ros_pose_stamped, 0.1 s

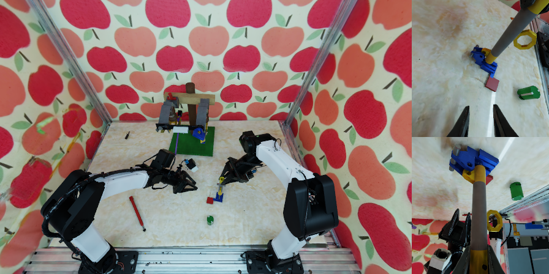R 256 -124 153, -21 67 -71, -96 -29 1, 19. L 268 1 78, -3 -81 -58, -92 -20 33, 29. Camera -59 -56 798, 65 0 -76, 0 -100 0
right_pose: {position: {x: 0.2558, y: -0.1245, z: 0.1529}, orientation: {x: -0.744, y: 0.551, z: 0.306, w: 0.222}}
right_gripper: {position: 0.0195}
left_pose: {position: {x: 0.2678, y: 0.0009, z: 0.0783}, orientation: {x: 0.736, y: -0.501, z: 0.242, w: 0.386}}
left_gripper: {position: 0.0294}

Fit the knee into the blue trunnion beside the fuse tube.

right_pose: {position: {x: 0.2560, y: -0.1238, z: 0.1457}, orientation: {x: -0.747, y: 0.549, z: 0.305, w: 0.218}}
right_gripper: {position: 0.0000}
left_pose: {position: {x: 0.2677, y: 0.0010, z: 0.0781}, orientation: {x: 0.736, y: -0.501, z: 0.243, w: 0.386}}
left_gripper: {position: 0.0286}
